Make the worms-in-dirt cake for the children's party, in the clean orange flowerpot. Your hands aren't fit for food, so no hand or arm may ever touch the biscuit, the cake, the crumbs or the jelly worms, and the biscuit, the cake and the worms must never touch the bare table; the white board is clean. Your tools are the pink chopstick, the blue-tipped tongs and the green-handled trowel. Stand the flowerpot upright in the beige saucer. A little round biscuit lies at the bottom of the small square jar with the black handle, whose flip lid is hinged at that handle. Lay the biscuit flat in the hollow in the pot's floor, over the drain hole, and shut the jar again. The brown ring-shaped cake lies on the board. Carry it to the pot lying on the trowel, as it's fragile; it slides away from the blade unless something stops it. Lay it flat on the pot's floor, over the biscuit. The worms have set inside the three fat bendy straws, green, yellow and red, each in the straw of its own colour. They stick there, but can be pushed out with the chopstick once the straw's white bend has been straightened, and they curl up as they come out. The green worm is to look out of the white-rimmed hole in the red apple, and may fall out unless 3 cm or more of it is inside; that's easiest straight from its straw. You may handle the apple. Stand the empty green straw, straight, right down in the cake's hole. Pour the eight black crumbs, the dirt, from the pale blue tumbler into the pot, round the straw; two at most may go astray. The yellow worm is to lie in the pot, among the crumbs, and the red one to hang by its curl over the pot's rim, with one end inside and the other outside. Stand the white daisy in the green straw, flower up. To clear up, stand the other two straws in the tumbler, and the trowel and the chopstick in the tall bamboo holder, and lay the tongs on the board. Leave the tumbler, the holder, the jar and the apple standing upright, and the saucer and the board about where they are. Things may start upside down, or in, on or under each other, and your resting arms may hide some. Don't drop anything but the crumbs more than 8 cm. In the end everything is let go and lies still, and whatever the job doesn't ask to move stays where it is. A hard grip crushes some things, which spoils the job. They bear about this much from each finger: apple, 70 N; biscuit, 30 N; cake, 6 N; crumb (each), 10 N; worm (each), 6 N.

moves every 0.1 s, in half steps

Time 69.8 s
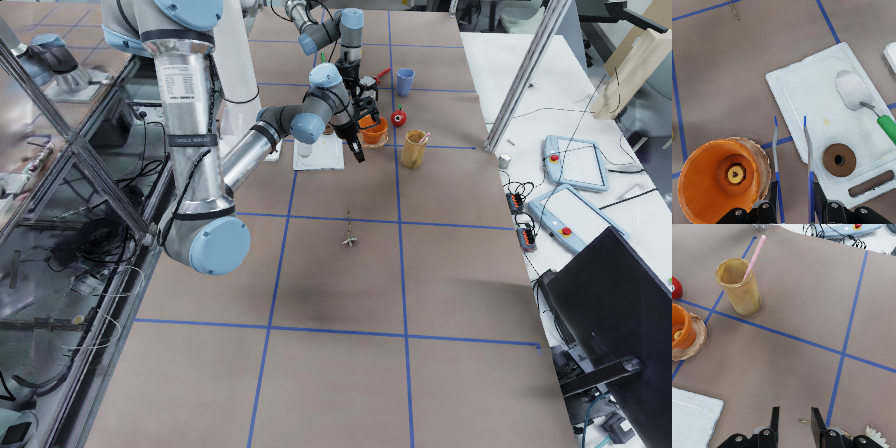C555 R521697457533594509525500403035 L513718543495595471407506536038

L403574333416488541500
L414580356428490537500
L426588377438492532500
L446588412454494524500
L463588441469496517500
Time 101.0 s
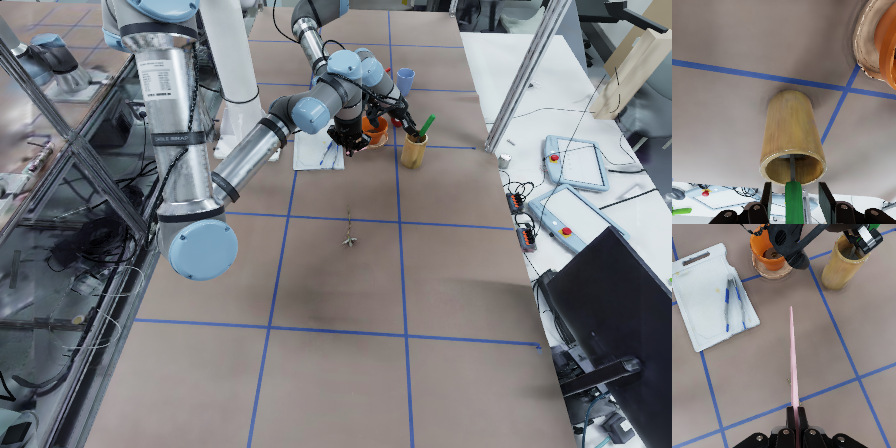C555 R512685448507598516591500458007 L575711503561579505491501600050

hold
hold
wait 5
L488482498
L475464498
L451434507500502500500
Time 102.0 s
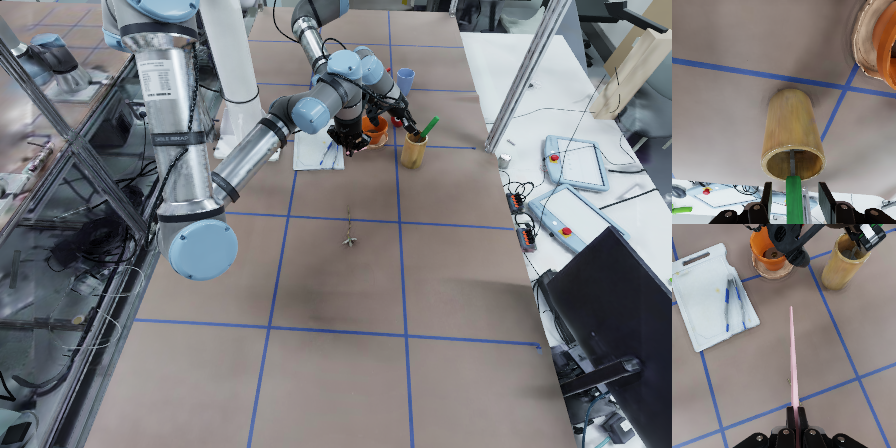C555 R512685448507598516591500458007 L575709503561579505491501600050

L431412516501504503500
L414422559506516508500
L404438602512526515500
L400468643516536520500
L400490673519542524500
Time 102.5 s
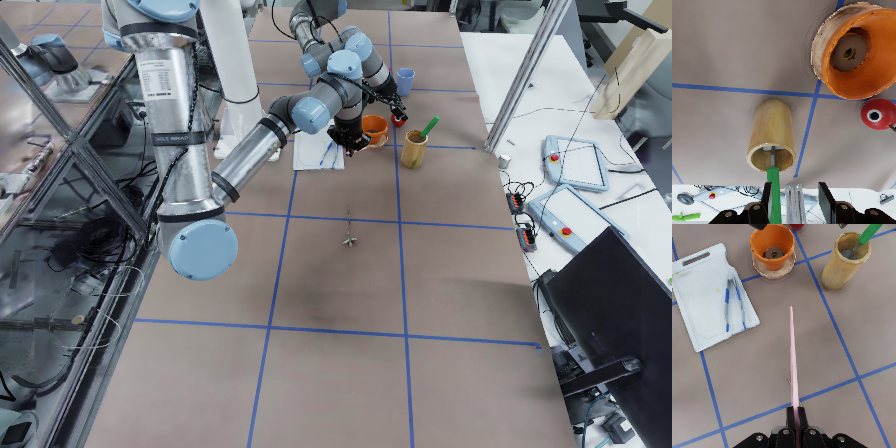C555 R512685448507598516591500458007 L562699513557582502500497600050

L403504691521546524500
L405512702521548524500
L406516705521548524500
L406516707523550527500
L408516707523550527495
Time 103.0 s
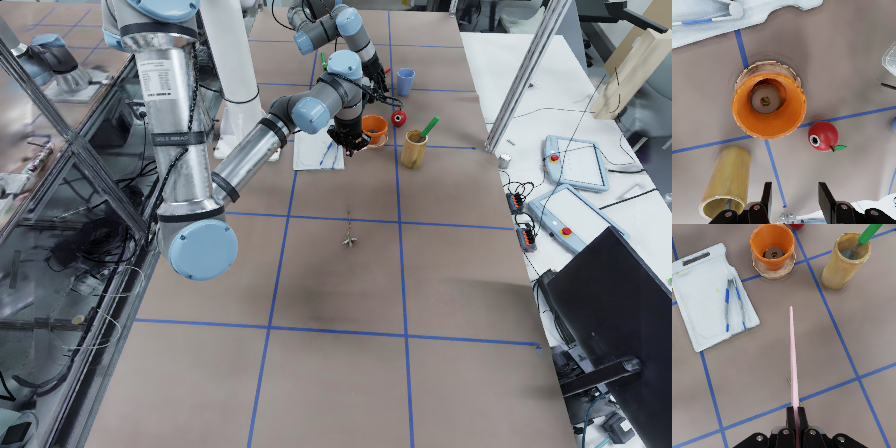C555 R512685448507598516591500458007 L548700542546589499525488596050

L408516707523550527495
L408518707523550527495
L406518707523550527490
L406518707523550527500
L405518709523550527500
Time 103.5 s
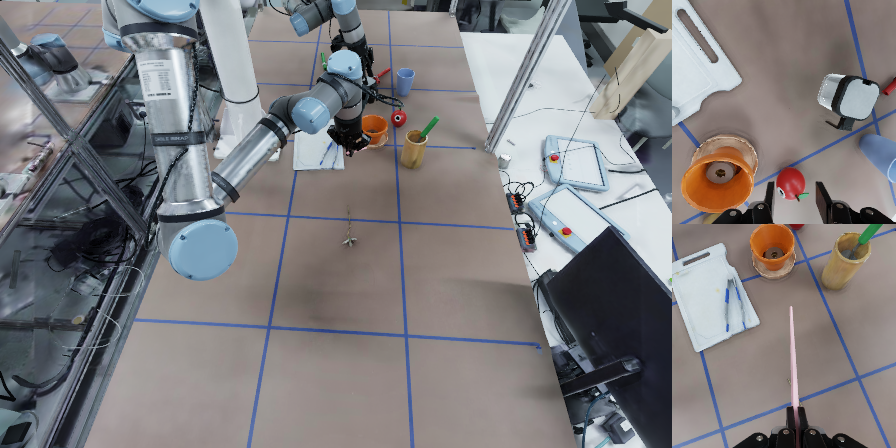C555 R512685448507598516591500458007 L535703573533594500551482584043

L406516707523550527500
L408516707523550527500
L408516707521550526500
L408516707521550526500
L406516707521550526500
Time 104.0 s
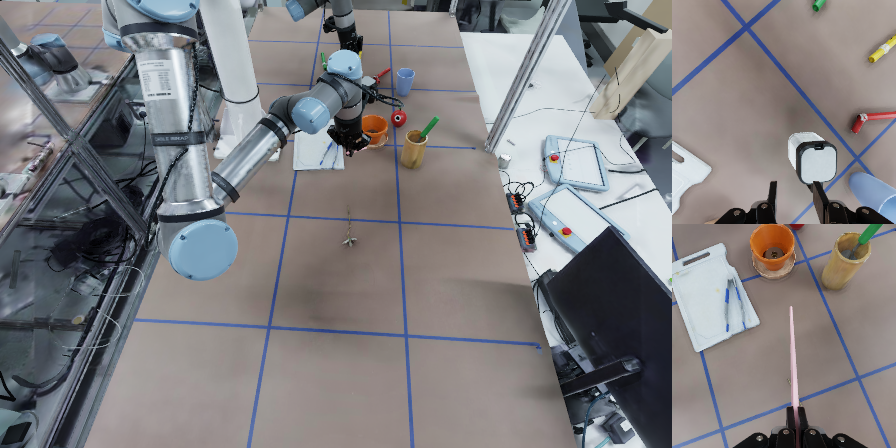C555 R512685448507598516591500458007 L521706605520598504573482565040

L406516707523550527500
L406516705523550527500
L408516705523550527500
L408516705523550527500
L408516707523550527500
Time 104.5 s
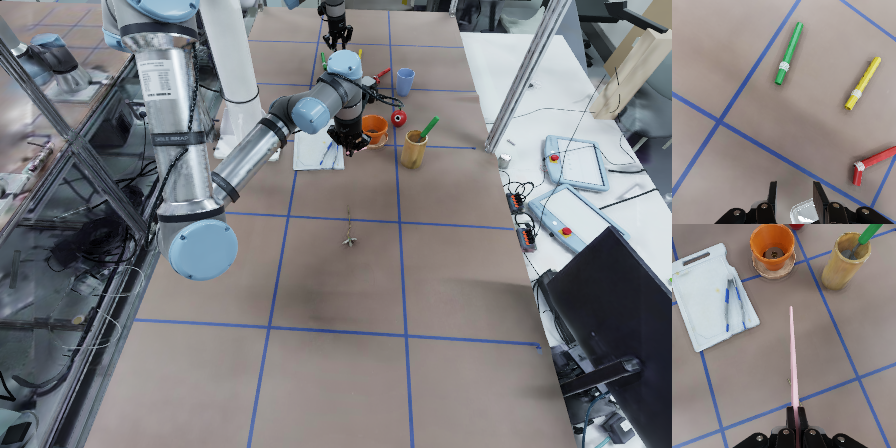C555 R512685448507598516591500458007 L507709636509599512590487542040

L408520707521550526500
L408522707521550526500
L415554693519546525500
L422584678518542523500
L438620637515532518500
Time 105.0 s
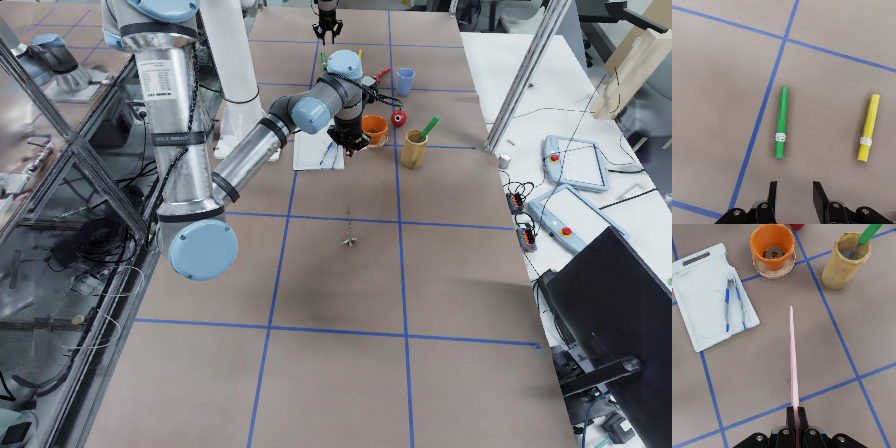C555 R512685448507598516591500458007 L496714663501598520598495520040

L456646603511522512500
L473640567508514507500
L484628541505508504500
L490590524
L494558511
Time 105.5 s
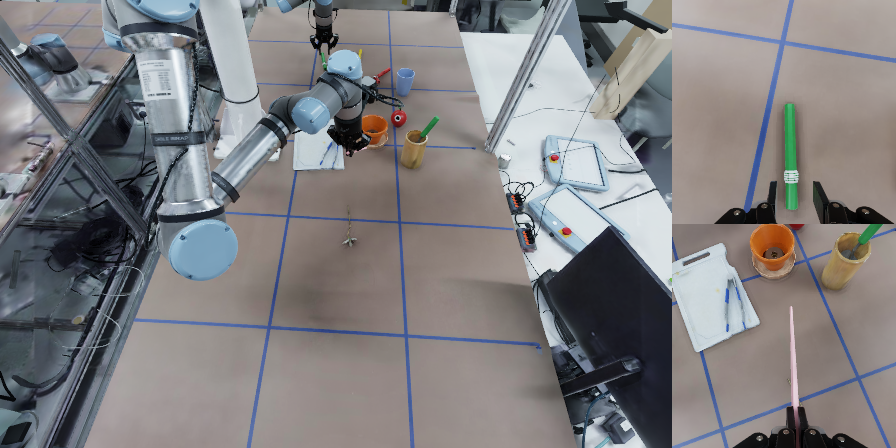C555 R512685448507598516591500458007 L490734675498597525599500510040

L496532505
L499518502
L500510500
L500506500
hold
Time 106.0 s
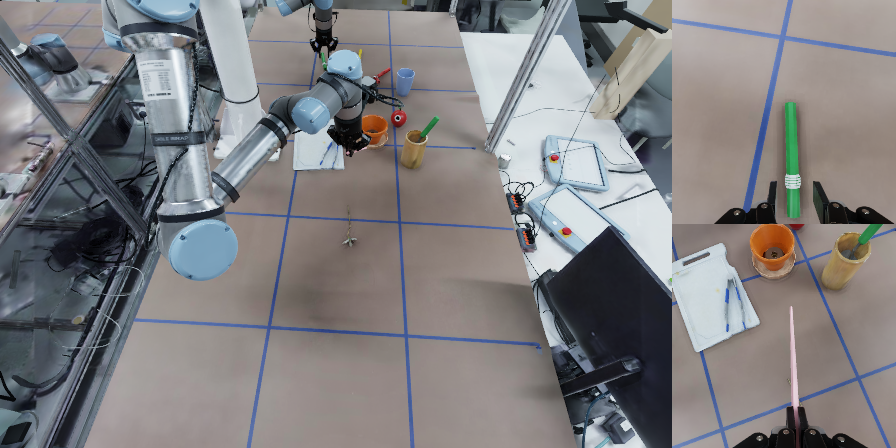C555 R512685448507598516591500458007 L490737676498597526600500510040

hold
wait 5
L499514502500498500500
L500532506
L499550508500496500500
L499564508
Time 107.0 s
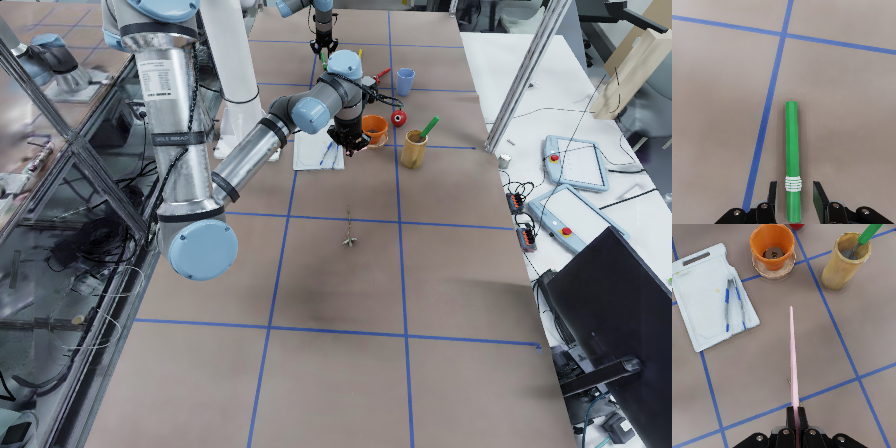C555 R512685448507598516591500458007 L490740676498597525599500511040

L500564506
L499562504
L499546502
L499532502
L500518500
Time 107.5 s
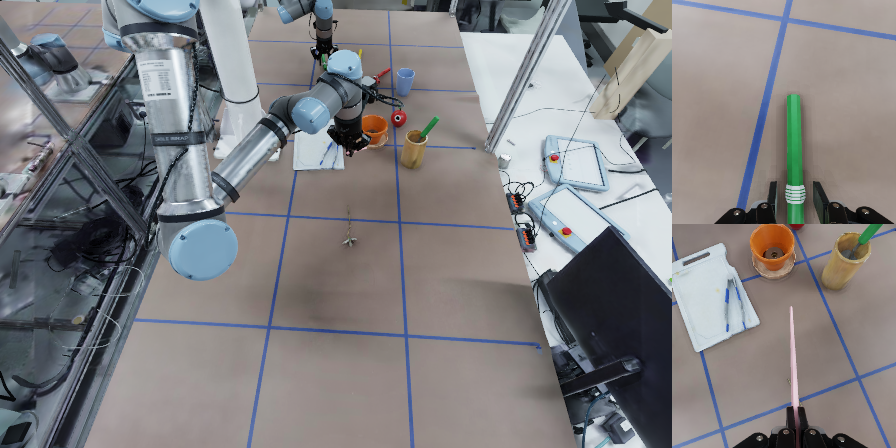C555 R512685448507598516591500458007 L490748677497597525599500512040

L500510500
L500506500500500500460
L500504500500500500460
L500504500500500500460
hold
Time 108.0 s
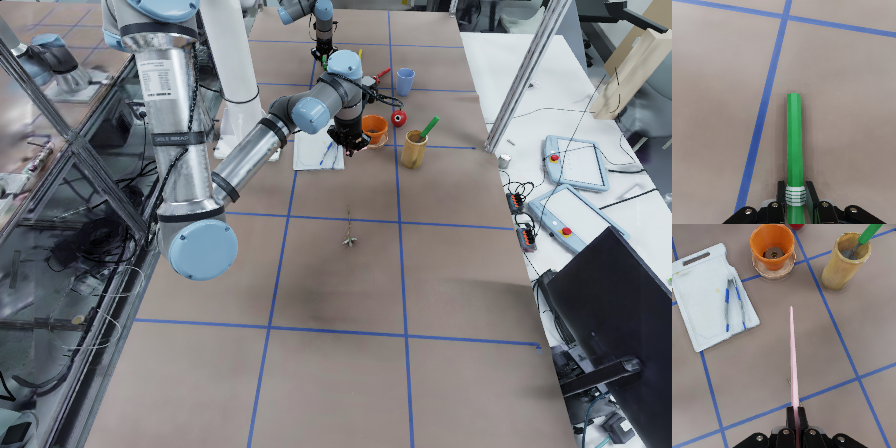C555 R512685448507598516591500458007 L490748677497597525599500512022

L500502500500500500476
L500500500500500500481
L500500500500500500481
L500500500500500500481
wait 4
L500478500
L500456500
L501416498
L501378496
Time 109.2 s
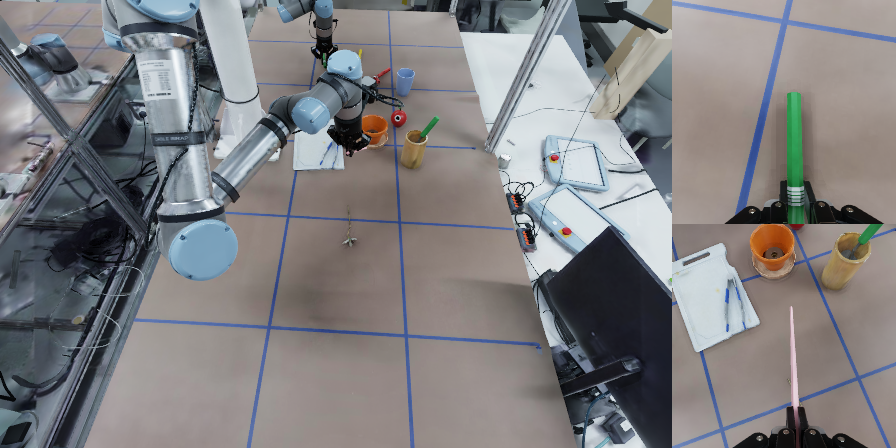C555 R512685448507598516591500458007 L490744676497597525599500512020

L514356473496502501490
L525342447494504500490
L544358403487508500490
L561378366484512499490
L574402335480514497490
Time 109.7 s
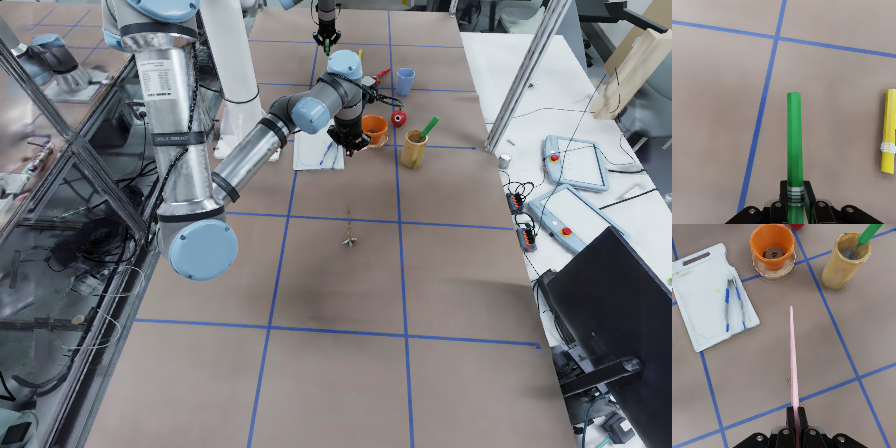C555 R512685448507598516591500458007 L494726669498597522600500509020

L583418315476516496490
L588428306475516498490
L590434300473516497490
L591436297473516497490
L593440297475516498490
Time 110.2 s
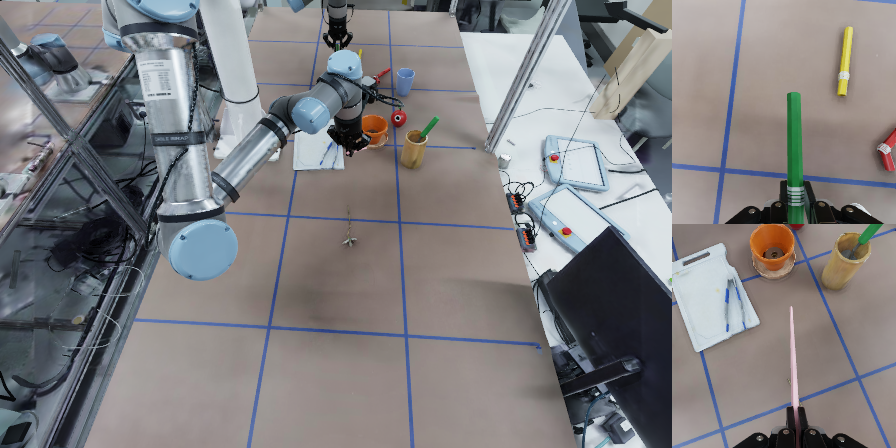C555 R512685448507598516591500458007 L508714637501600508600499501020

L593440297475518498490
L593440297476518496490
L593442297476518496490
L593444297476518496490
L593450297473516497490
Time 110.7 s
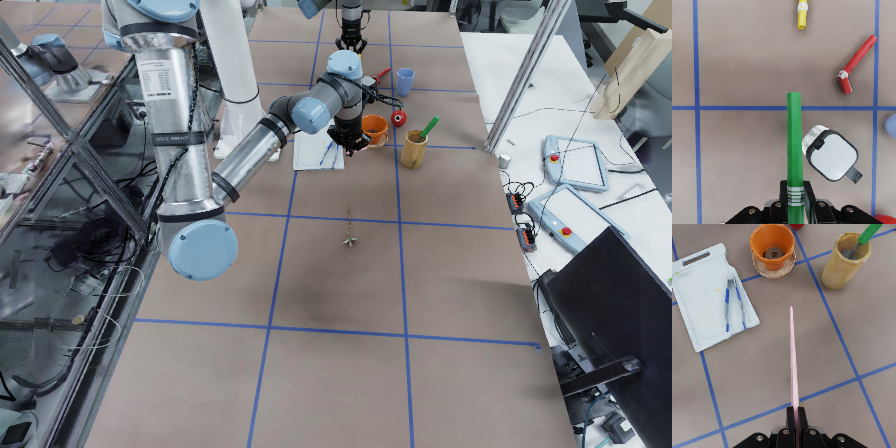C555 R512685448507598516591500458007 L522706606503600495600497492020

L594456295473516497490
R512494515504504508493 L594466293473516497490
R524488529506508515493 L595476291473518497490
R544476555511516525493 L595486291473518497490
R561466576512522532493 L595494291473518497490
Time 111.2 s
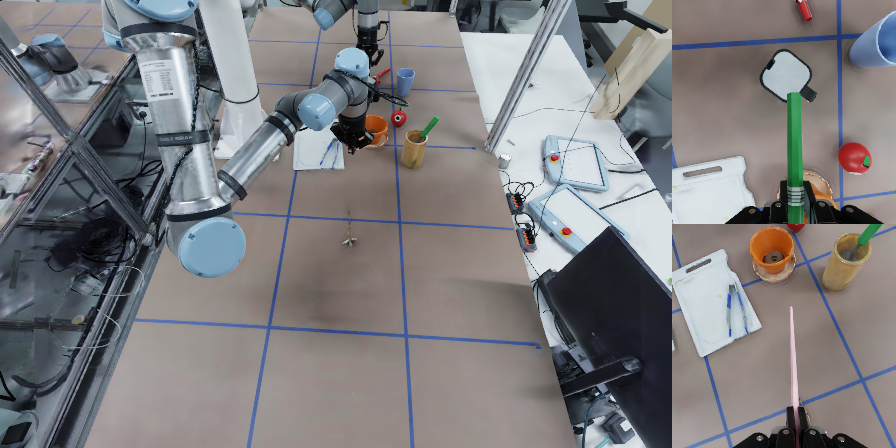C555 R514684450504598517590504456007 L534702578503598483599494484020

R574458591517528537493 L595500291474518495490
R583452603517530542493 L595504291474518495490
R586450608517532542493 L594508293474518495490
R587450610519532543493 L594510293475518498490
R582460606516528539493 L583536319478516497490
